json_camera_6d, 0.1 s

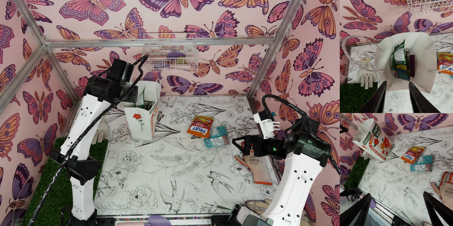R 270 101 667, -53 -7 85, 85 1 53, 94. L -173 -81 784, 3 -4 100, 99 12 -3, 41. Camera 898, 0 -63 -78
{"right": {"position": [0.270, 0.101, 0.667], "rotation": [0.046, -0.998, -0.048, 0.849, 0.014, 0.528], "gripper": 0.094}, "left": {"position": [-0.173, -0.081, 0.784], "rotation": [0.117, -0.992, -0.042, 0.993, 0.118, -0.026], "gripper": 0.041}}

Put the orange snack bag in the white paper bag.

{"right": {"position": [0.269, 0.101, 0.667], "rotation": [0.045, -0.998, -0.049, 0.848, 0.013, 0.529], "gripper": 0.094}, "left": {"position": [-0.166, -0.073, 0.777], "rotation": [0.200, -0.978, -0.062, 0.978, 0.203, -0.044], "gripper": 0.060}}
